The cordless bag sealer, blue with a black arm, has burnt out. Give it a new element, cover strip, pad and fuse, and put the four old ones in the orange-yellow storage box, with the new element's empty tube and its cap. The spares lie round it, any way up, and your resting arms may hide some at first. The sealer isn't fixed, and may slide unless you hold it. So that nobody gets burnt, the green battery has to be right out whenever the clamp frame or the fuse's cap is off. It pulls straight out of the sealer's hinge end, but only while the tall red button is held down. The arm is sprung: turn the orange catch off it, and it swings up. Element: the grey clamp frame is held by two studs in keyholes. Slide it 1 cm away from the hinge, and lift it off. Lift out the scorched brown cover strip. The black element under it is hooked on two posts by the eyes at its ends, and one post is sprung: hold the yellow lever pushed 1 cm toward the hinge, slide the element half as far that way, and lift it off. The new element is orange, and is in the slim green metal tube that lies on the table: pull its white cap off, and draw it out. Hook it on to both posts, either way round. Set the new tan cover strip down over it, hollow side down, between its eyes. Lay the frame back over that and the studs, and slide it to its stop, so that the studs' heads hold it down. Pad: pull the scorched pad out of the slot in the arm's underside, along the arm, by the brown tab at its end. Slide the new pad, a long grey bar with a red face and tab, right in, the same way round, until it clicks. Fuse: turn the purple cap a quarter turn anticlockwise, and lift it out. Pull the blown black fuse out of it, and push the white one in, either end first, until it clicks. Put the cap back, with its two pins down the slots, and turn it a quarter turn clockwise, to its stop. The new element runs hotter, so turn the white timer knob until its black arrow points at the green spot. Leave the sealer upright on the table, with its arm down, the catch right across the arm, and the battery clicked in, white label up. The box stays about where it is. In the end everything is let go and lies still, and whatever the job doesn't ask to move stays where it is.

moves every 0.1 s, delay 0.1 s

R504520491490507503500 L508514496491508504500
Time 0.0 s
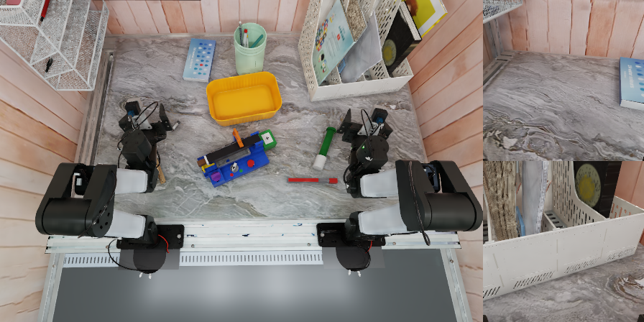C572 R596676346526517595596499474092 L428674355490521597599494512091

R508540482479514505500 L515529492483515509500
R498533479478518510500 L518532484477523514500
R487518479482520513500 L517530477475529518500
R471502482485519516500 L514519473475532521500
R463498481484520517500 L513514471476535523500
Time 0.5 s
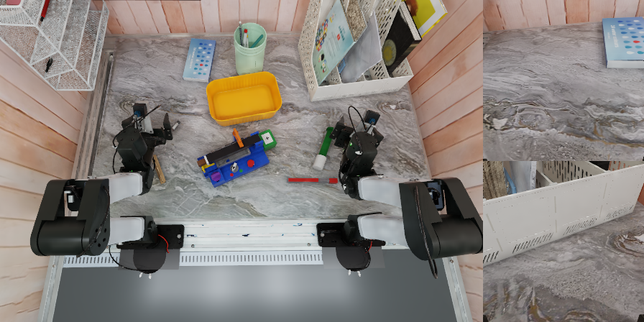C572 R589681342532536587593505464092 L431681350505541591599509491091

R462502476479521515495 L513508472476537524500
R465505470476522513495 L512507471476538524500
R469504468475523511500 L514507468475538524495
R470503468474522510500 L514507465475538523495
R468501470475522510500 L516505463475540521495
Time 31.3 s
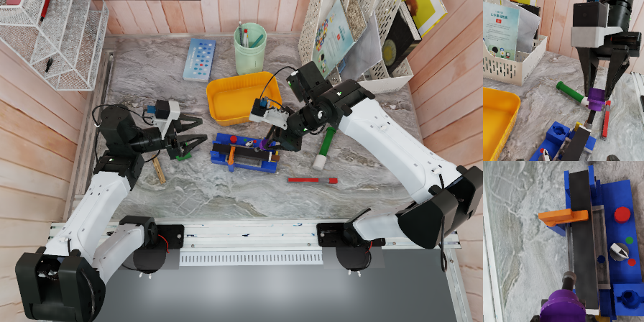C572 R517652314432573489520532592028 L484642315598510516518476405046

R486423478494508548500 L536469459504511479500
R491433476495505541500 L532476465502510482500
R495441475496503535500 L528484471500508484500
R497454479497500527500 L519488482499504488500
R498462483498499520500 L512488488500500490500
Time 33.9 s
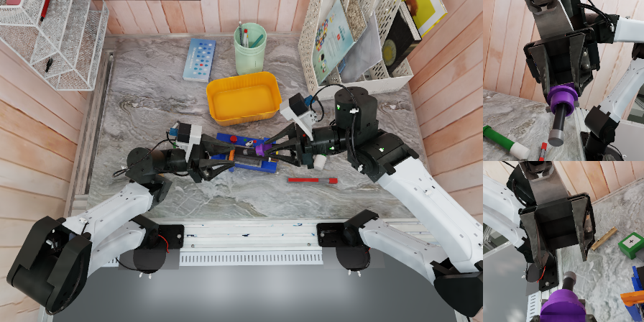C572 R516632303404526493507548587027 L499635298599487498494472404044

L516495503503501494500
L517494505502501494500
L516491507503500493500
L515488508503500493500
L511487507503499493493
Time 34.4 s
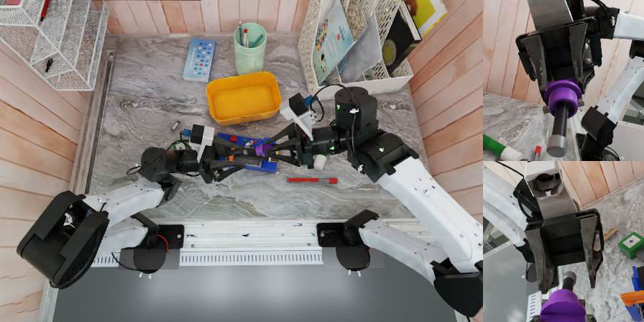C572 R516632303404526493507548587027 L506638299598484494489471405043

L509487506502499494493
L505488505502499495486
L503489505502499496489
L501491505502499497494
L501492504501499497500
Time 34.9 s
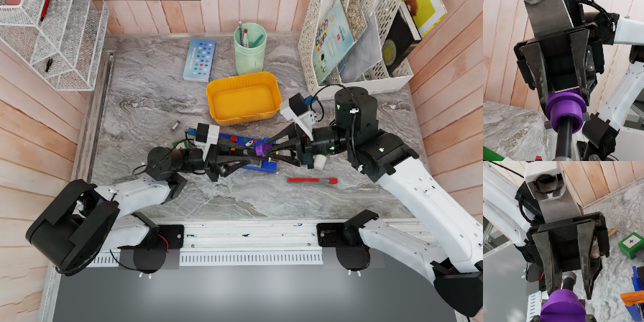C572 R516632303404526493507548587028 L508637299598481494489473404027

L501492504
L501493504
L501494504501499498493
L501496502500500499493
L500498501500500499486
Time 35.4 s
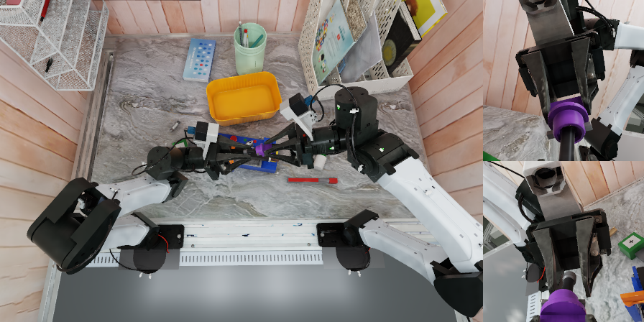C572 R516632303404526493507548587028 L508635300598479495489474404021

L500500500500500500488
L500501500500500500490
L500501500500500500493
L500501500500500500495
L500501500500500500495
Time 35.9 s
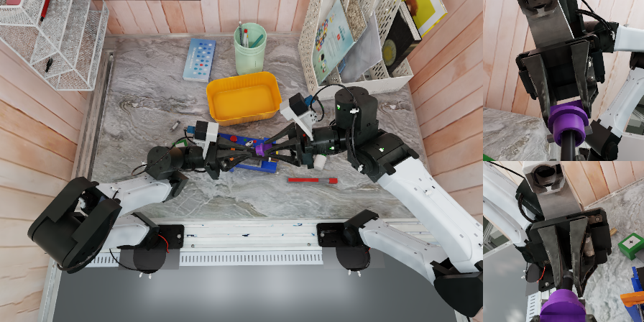C572 R516632303404526493507548587028 L508635300598479494489474404011

L500498499499498505490
L500496498498496509490
L500496498498496508490
L501498499499497505490
R504505502498501498490 L498503501501499503490
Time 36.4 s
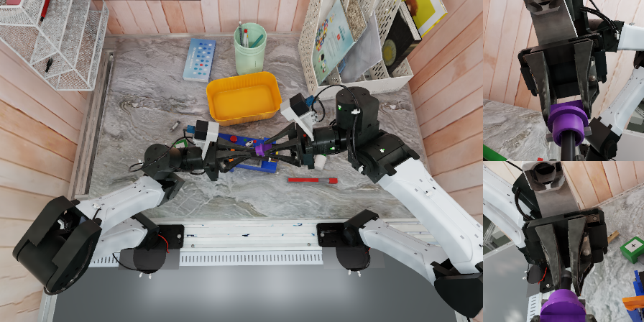C572 R516631302403525492505547588027 L508634299599484498493470405011

R507505502497501497490 L493504499
R509502501 L489503498
R509500501 L487503496
R508497500500499500490 L486500495504501500490
R504494499 L487499493504501500490
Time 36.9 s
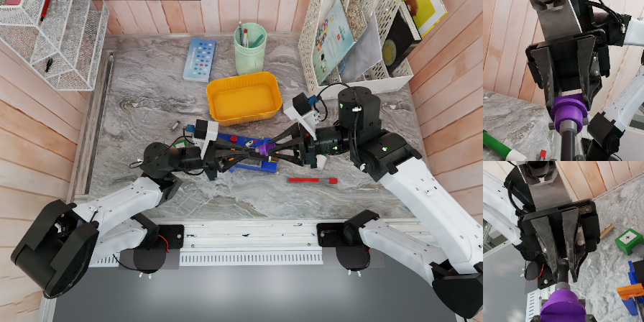C572 R519634304404528495510550586028 L506635301599486500496470405011

R501491497502497502490 L488501492502502500490
R500490497503497502490 L488504493
R500490497503497502490 L491504494
R500490497503497502490 L494503494
R499489497503497503490 L496502493
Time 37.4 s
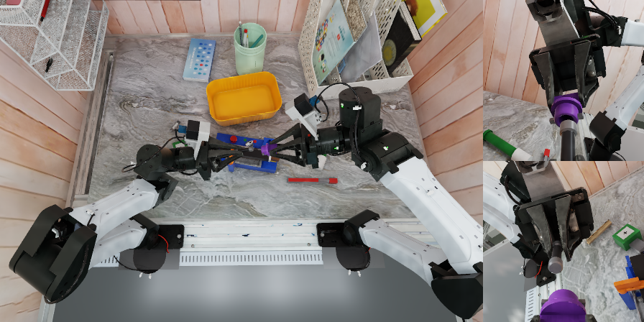C572 R519634303404529494509550586028 L503635301599486500496471405011

R499491498502498502490 L497502494
R500494499 L497503495
R500497500 L497503495
L497502496
L498500496
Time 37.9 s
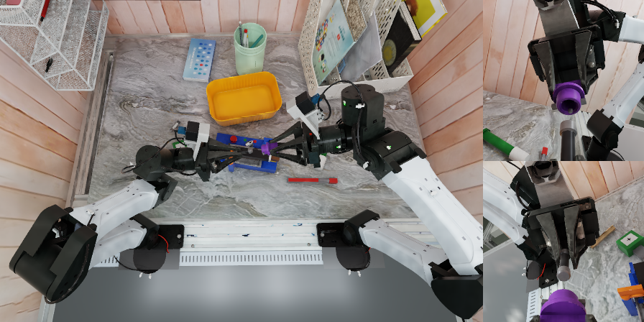C572 R519631303404527493507548587028 L503636300599486499494470405011

L499499497
hold
hold
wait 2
L501512507500499505490
L501523513499499510490
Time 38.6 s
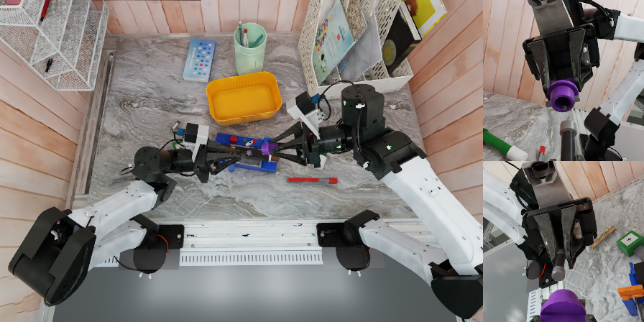C572 R519631303404527493507548587028 L502637299599487498494471404011

L499535529499496517490
L498542543499494522490
L495542554502494526490
L493543556503495528490
L493544552503497531490
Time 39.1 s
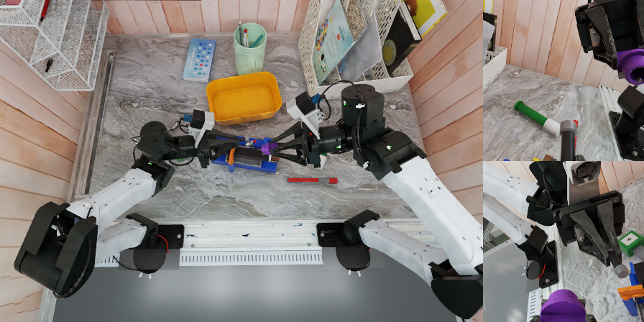C572 R519631303404527493507548587028 L500648319599512509512476404011

L493546547502498533490
L494544542502500536490
L493542540503500538490
L493540537504502540490
L492540534504503541490
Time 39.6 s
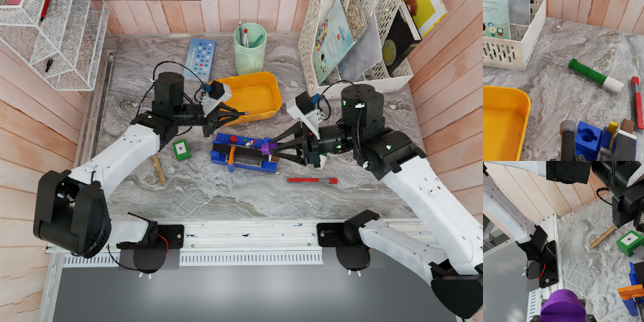C572 R519631303404527493507548587028 L501656338589544514521489403011

L493541531503503542490
L493542528502504542490
L495539528502504541490
L495536531503504540490
L500532532504504534490
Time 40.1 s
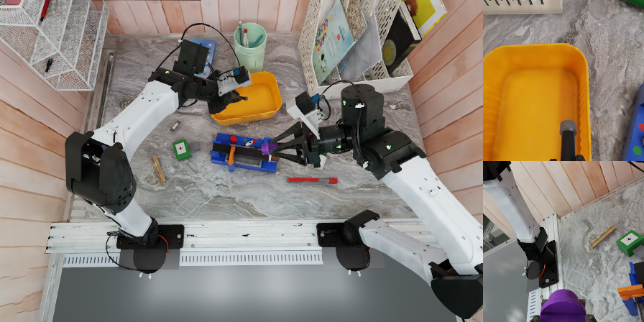C572 R519631303404527493507548587028 L501667358558579519519510402011

L505530532505504529490
L506535525504503522490
L506541520504503517490
L500550506500502512490
L498554500498502509490
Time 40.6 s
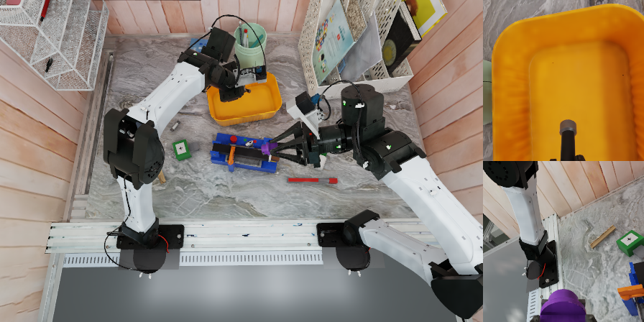C572 R519631303404527493507548587028 L504678367541588523514519403011

L498548495497502506490
L499543495497502505490
L502528497498502503515
L503517498499502502515
L503511498499502502513
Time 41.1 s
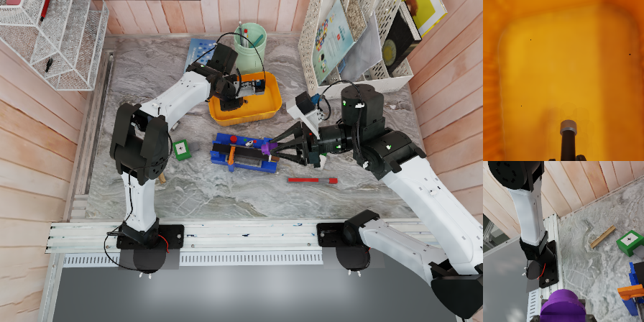C572 R519631303404527493507548587028 L502690366538590521513518402024

L502512496498502502500
L502512495498502503500
L502513495498502503500
L499509490495502504500
L495504485492502505500
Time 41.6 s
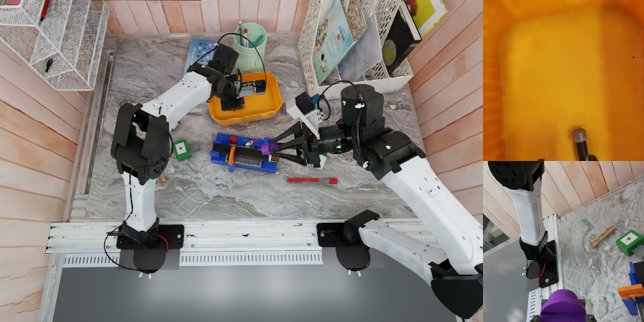C572 R519631303404527493507548587028 L503691366537590521512518402025

L493485486493501504500
L494466490495500503500
L496447499499498500500
L495434505503495497500
L476445498500489498500
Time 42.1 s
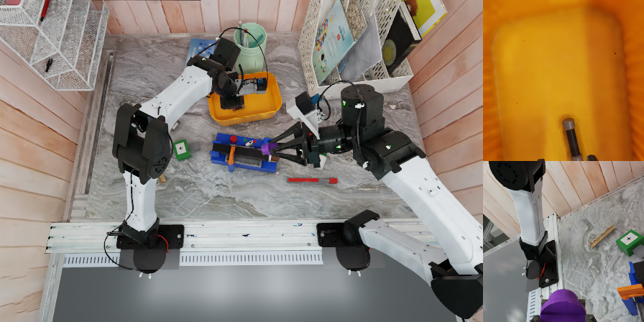C572 R519631303404527493507548587028 L502681365535592518511515402025

L457458489496483499500
L435473483493476500507
L422485482491472500507
L421495481491470500506
L425499481492469500500
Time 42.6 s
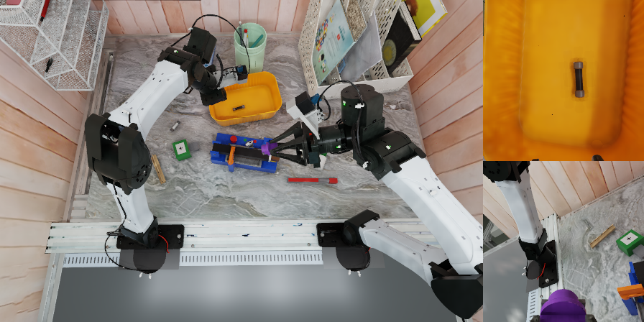C572 R519631303404527493507548587028 L481676360530594519535507407032

L431504478493469500500
L435507479495468499500
L438513475495469500505
L441518473495469501505
L448518474495473501505
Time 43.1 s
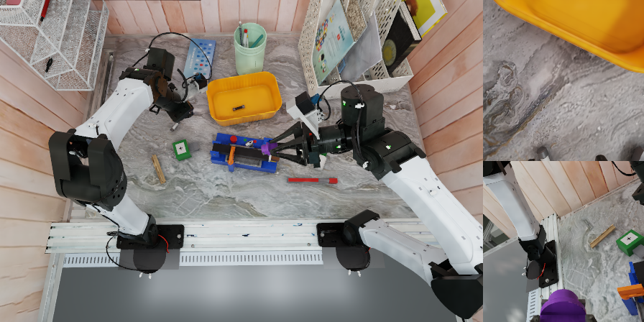C572 R519631303404527493507548587028 L454685349521597515567497426037

L454516477496476501500
L466507486499481501500
L476501492501486501500
L487494499503491501500
L493491501503494500500
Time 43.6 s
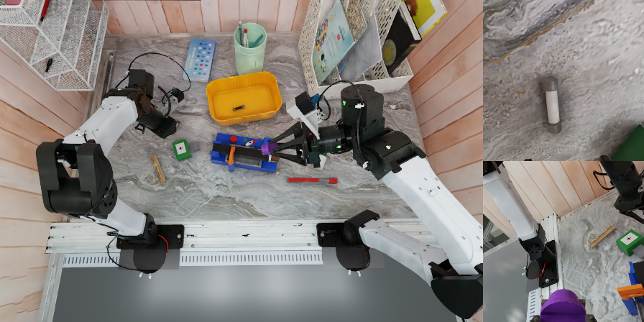C572 R519631303404527493507548587028 L442693342516598512581494442040

L495489501503495500500
L495490500503496500500
L495490500502496500500
L495490500502496500500
L496492500502497500500
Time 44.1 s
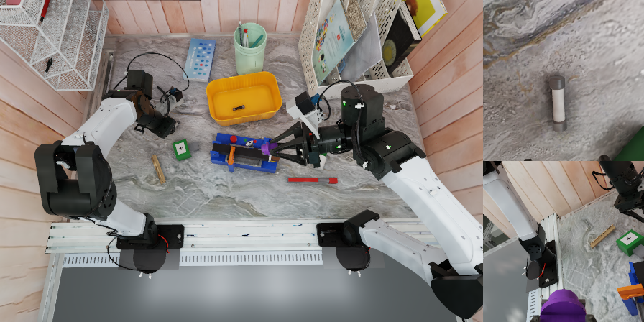C572 R519631303404527493507548587028 L441692343516598514582495444040

L498494499
L499498498
L500501498
L500502498
L500502498
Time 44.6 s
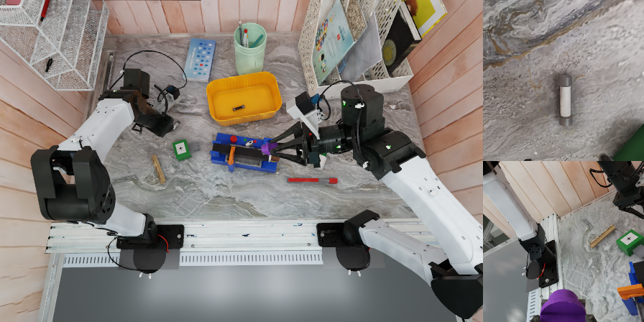C572 R519631303404527493507548587028 L441690343515597516583496445040

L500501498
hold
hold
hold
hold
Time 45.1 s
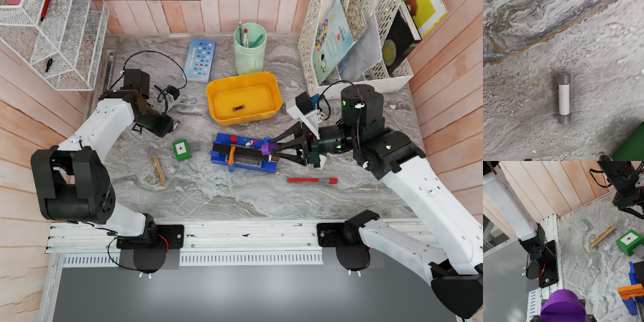C572 R519631303404527493507548587028 L441690342515598516583496445040

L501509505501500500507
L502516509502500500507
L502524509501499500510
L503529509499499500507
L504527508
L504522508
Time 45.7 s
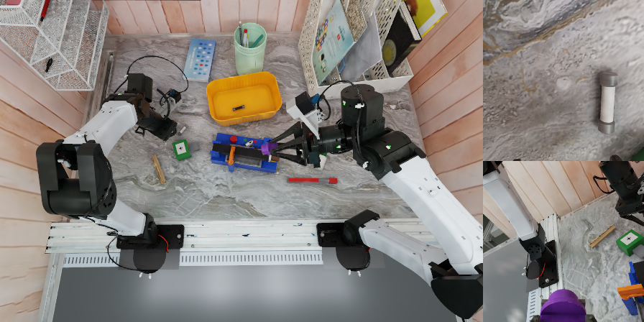C572 R519631303404527493507548587028 L441697343515598514584495446052

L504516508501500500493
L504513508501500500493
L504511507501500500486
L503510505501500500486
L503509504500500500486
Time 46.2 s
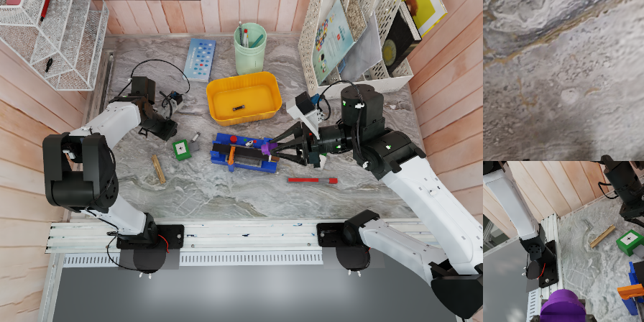C572 R519631303404527493507548587028 L441701344515598515585495447035

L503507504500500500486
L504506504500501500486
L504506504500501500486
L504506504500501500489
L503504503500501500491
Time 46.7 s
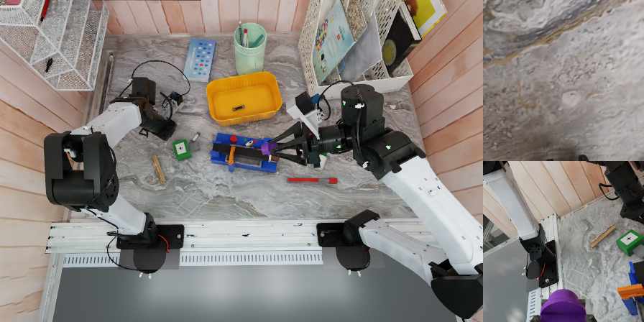C572 R519631303404527493507548587028 L441702344515598515585495447007

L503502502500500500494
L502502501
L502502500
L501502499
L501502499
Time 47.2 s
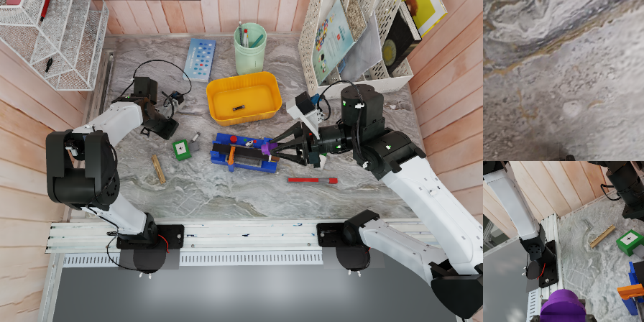C572 R519631303404527493507548587028 L441702345514598515585496447000

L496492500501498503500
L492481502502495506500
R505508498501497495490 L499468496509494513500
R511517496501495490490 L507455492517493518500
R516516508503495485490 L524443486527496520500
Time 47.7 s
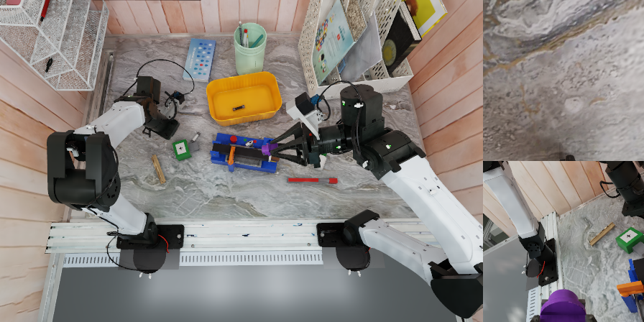C572 R520634303405531492508550586028 L443699344505598519586506449000

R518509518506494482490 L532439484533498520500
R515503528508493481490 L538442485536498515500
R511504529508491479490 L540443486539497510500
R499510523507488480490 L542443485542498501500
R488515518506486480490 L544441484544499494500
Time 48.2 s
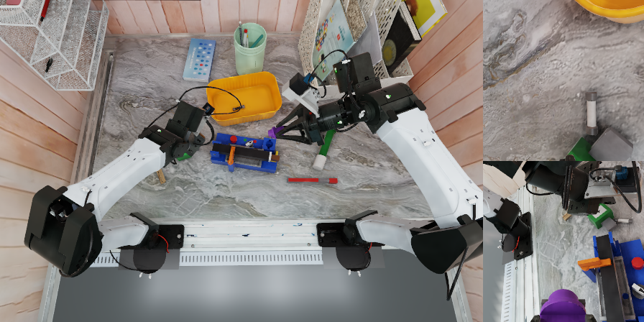C572 R523635318415552490514541590027 L465681333494583555575540447000

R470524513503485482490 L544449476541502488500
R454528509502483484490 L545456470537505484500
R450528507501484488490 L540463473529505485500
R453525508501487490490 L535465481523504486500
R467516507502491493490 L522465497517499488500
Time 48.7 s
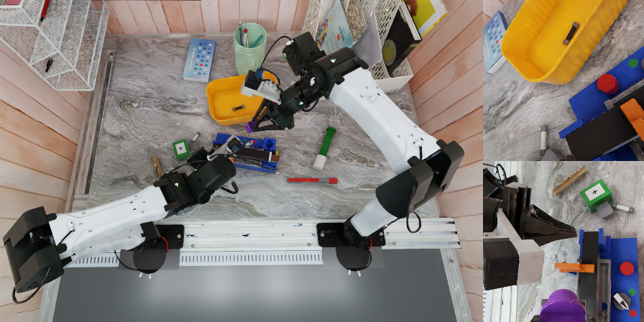C572 R505646324430567475504539592027 L487671317516559579570550449000

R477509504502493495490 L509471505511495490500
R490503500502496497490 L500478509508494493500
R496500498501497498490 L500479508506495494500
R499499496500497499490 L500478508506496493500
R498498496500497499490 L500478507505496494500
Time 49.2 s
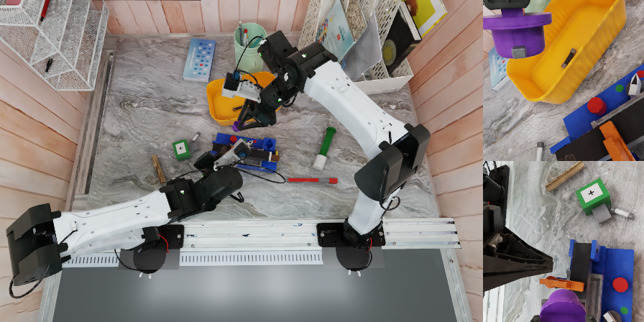C572 R500649327434570473502538593027 L490669318517554583572551452000

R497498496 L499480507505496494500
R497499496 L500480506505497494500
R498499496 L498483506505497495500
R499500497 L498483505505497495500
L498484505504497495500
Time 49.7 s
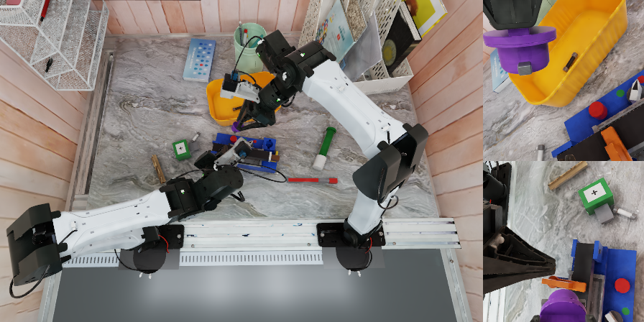C572 R500649326435571472500537593028 L490667318517552583573550454000

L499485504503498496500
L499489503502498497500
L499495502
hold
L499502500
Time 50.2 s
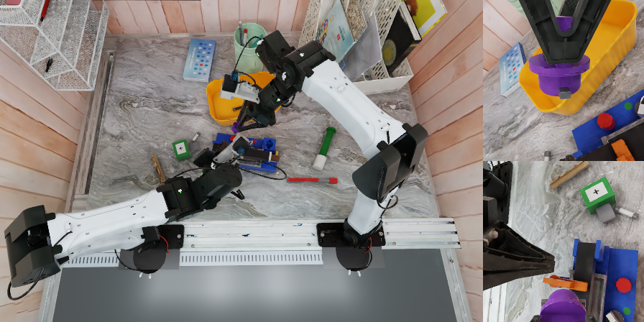C572 R500649326435571472500537593028 L490663319517549585576549457000

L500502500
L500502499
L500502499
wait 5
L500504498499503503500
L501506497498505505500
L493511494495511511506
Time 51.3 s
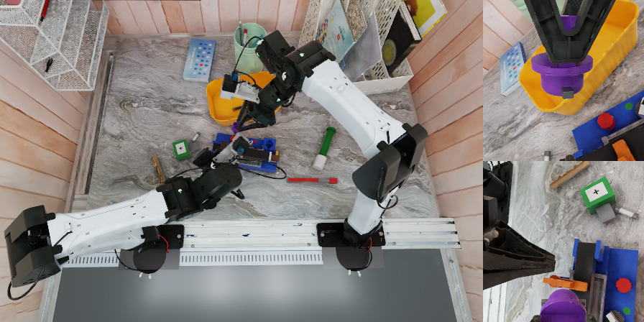C572 R500649326435571472500537593028 L490663319517549585576549457000

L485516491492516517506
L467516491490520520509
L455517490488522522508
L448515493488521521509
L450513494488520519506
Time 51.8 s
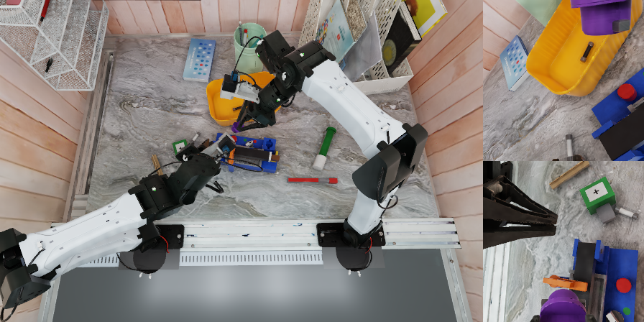C572 R500649326435571472500537593028 L474662320518557580563556446011

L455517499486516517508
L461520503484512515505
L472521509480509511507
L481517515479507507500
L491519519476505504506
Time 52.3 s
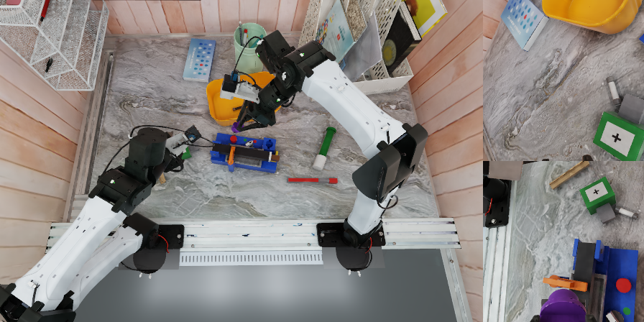C572 R500649326435571472500537593028 L452665326507573568555554437022

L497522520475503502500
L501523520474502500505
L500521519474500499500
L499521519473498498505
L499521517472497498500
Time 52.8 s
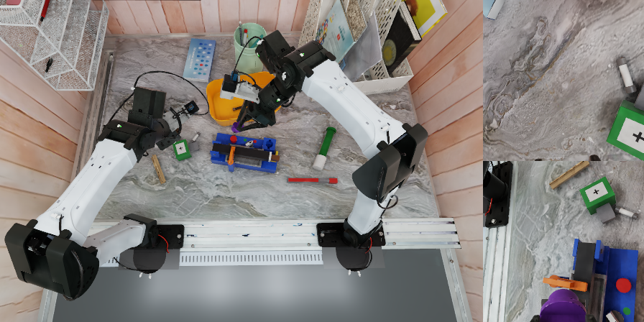C572 R500649326435571472500537593028 L449673338500591542557535426029

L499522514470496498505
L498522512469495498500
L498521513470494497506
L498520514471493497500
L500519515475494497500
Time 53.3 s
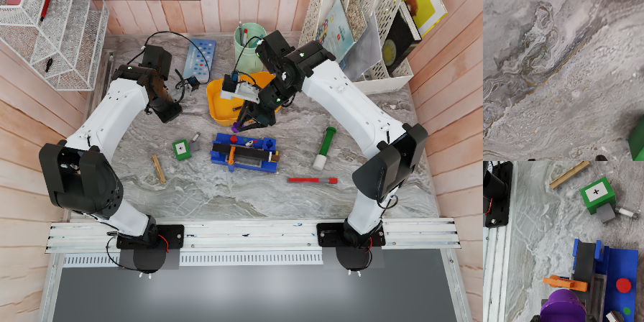C572 R500649326435571472500537593028 L446678352496599514563513424037

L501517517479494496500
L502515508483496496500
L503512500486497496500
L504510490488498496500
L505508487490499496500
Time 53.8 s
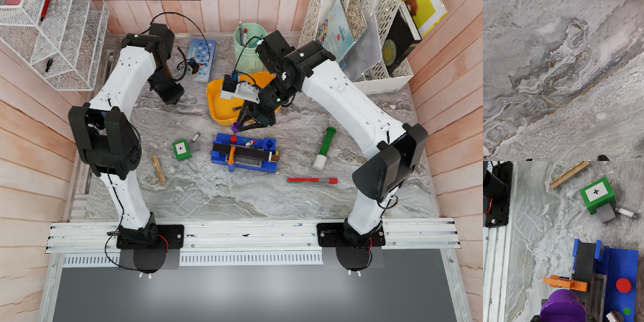C572 R500649326435571472500537593028 L446681362495600502568504427037

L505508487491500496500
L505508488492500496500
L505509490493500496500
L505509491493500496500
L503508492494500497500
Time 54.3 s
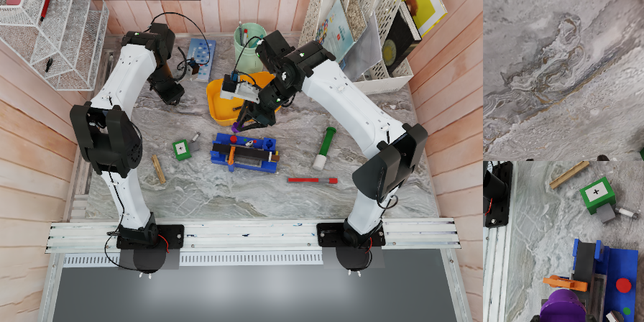C572 R500649326435571472500537593028 L446682360497600497568500427037

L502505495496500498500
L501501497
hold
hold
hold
